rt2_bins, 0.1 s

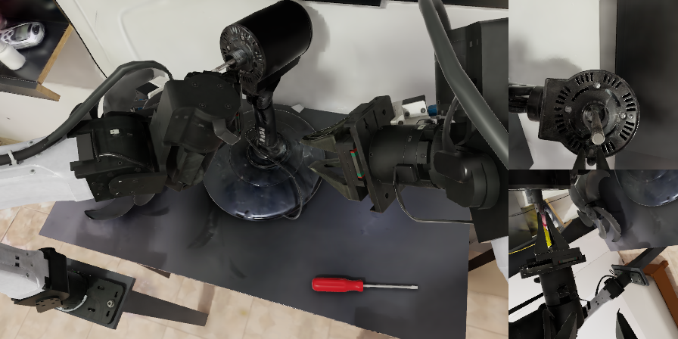R 231 -108 409, 18 80 -58, -50 -43 -75, 29. L 350 41 372, 95 4 -32, 32 -1 95, 7. Camera 31 -144 781, 39 24 -89, 27 -95 -14

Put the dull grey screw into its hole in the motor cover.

0 128 128 128 128 128 128 171 130 127 127 129 129 129 255
